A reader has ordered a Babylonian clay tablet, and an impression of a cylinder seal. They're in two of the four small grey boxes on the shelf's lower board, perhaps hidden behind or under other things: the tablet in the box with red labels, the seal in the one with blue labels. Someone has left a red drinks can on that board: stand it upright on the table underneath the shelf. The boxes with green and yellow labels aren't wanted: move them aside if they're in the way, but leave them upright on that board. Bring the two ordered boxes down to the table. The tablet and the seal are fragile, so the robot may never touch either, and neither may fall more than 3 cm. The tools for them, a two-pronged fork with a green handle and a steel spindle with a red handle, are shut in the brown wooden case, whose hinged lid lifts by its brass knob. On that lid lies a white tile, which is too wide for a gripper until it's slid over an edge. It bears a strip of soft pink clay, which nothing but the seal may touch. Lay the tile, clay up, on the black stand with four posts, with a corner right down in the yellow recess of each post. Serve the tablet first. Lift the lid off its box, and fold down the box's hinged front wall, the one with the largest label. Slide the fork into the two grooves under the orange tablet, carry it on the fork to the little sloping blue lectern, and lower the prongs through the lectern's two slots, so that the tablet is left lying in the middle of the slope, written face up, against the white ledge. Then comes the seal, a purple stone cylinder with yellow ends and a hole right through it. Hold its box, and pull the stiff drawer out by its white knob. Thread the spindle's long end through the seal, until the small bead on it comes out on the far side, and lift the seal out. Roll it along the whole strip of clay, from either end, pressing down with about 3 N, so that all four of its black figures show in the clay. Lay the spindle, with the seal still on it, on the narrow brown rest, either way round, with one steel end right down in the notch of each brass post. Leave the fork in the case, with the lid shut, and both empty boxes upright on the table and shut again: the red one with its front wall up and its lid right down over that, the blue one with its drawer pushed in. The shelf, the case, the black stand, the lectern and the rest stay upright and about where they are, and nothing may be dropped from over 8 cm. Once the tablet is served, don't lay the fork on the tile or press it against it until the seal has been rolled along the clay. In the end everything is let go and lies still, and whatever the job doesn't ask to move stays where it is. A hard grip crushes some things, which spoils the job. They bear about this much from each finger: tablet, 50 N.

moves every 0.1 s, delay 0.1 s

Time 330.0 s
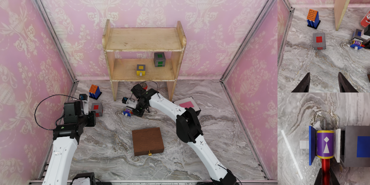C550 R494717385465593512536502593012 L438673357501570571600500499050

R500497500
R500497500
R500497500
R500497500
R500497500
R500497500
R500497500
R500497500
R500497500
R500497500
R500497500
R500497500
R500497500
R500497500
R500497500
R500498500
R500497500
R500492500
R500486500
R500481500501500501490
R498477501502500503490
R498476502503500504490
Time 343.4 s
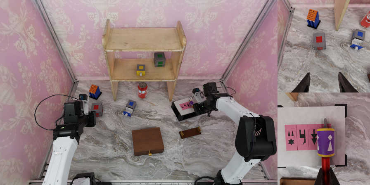C550 R588702381489593535596501529012 L438673357501570571600500499050

R508503512
R505503511
R503504510
R501503510
R501503510
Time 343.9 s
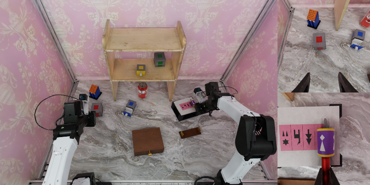C550 R590702381489593535596501528012 L438673357501570571600500499050

R500500500500500500490
R500500500
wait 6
R501492499
R500485499
R500474498500498500490
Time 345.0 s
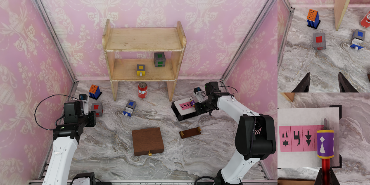C550 R590702382489593535596501529012 L438673357501570571600500499050

R499463498501496500490
R497464498503489500490
R495466499506482501490
R493471499508477502490
R492473500509473503490
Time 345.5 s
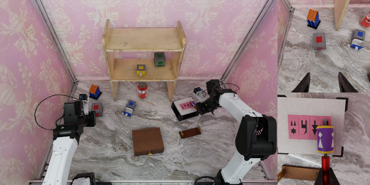C550 R590699377487596526593503537012 L438673357501570571600500499050

R490473502510471504490
R489473502510470504490
R488473503511470504490
R487475502511470505490
R487479501510470505490
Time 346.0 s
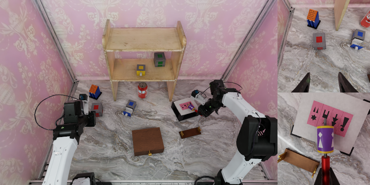C550 R588697373476595520577506564012 L438673357501570571600500499050

R487481500510470505490
R488483500509470505490
R488487499508469505490
R488490499507470505490
R488494498506470506490
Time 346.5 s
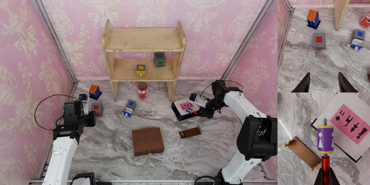C550 R585695369467594512548505588012 L438673357501570571600500499050

R488496497506470506490
R488496496506470506490
R488496496506471506490
R488496496505471506490
R488499495504471506490
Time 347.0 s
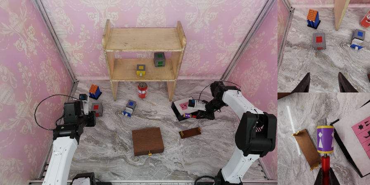C550 R584698366462593501516505599012 L438673357501570571600500499050

R488503495504473506490
R490501497504480506490
R490501498504484506490
R489501499503487506490
R489503498502488506490
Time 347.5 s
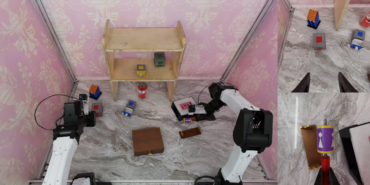C550 R583701364461592494492503600012 L438673357501570571600500499050

R489504498501489505490
R489505497501490505490
R489505497501491505490
R490506497500492505490
R491503499501494505490
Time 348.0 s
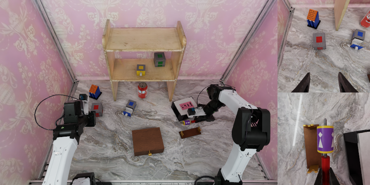C550 R582704363461592490482503598012 L438673357501570571600500499050

R491501500501496505490
R491499500501498504490
R491498501501498504490
R491497502501499504490
R492497502501499504490
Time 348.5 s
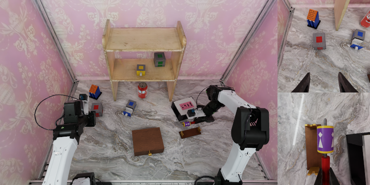C550 R582705363461592489480503598012 L438673357501570571600500499050

R493497502501499504490
R495498502501499503490
R497498502
R498499501
hold
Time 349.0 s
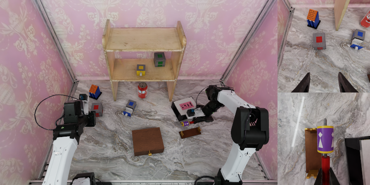C550 R580704363458590489479502598012 L438673357501570571600500499050

hold
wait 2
R499498500500502504490
R496496499499503508490
R493494497498506514490
R491493495498507518490
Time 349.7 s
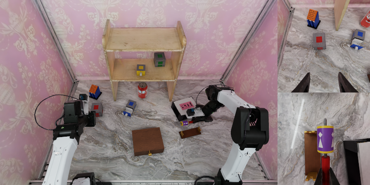C550 R578703363453588490480500598012 L438673357501570571600500499050

R490492493497509521490
R488491493497509523490
R486488494497509524490
R486487495498509525490
R486486495498509525490
